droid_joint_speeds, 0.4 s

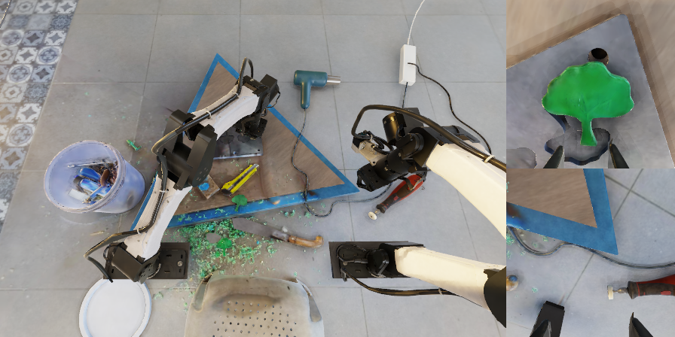R joints 2 82 50 -59 0 -24, 220 -302 144, -1 0 -100, 44 -90 -1, 51. L joints -34 153 128 -67 -5 -15, 417 43 36, 3 9 -99, -34 -94 -10, 28. Camera 53 28 755, 31 -1 -95, -1 -100 0

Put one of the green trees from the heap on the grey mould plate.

[0.00, 0.00, 0.00, 0.00, 0.00, 0.00, 0.44, 0.00, -0.14, -0.01, -0.02, 0.00, 0.00, 0.69]
